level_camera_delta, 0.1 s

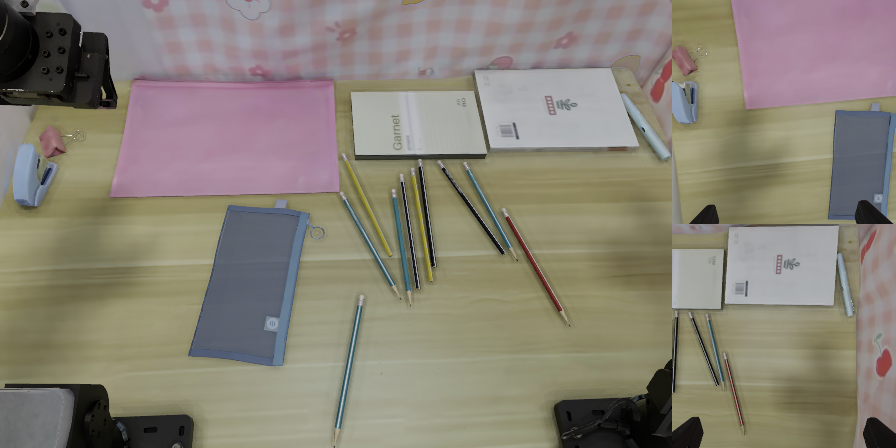R 399 294 347, -4 89 46, 100 2 4, 95. L -252 332 331, 0 93 37, 100 2 -4, 79. Camera 596, 1 87 50, 100 -1 0

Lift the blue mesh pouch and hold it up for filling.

L517522507494497500491
